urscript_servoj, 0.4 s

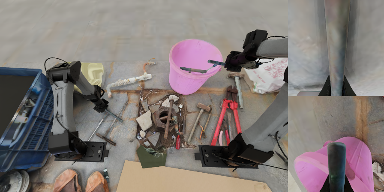R joints -17 122 80 -18 -3 87, 483 -443 328, 49 -9 -87, -85 19 -50, 18. L joints 11 164 71 1 1 -48, 308 366 16, -3 -3 -100, 85 -52 -1, 18. Camera -13 10 863, 47 5 -88, 3 -100 -4
servoj([-0.2900, 2.1261, 1.3913, -0.3169, -0.0511, 1.5101]) # right
rq_move(205) # right
servoj([0.1885, 2.8602, 1.2418, 0.0168, 0.0233, -0.8300]) # left
rq_move(207) # left

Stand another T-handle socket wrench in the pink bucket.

servoj([-0.2886, 2.1481, 1.3485, -0.2587, -0.0403, 1.5055]) # right
rq_move(255) # right
servoj([0.1871, 2.8298, 1.2171, 0.0134, 0.0154, -0.8317]) # left
rq_move(255) # left
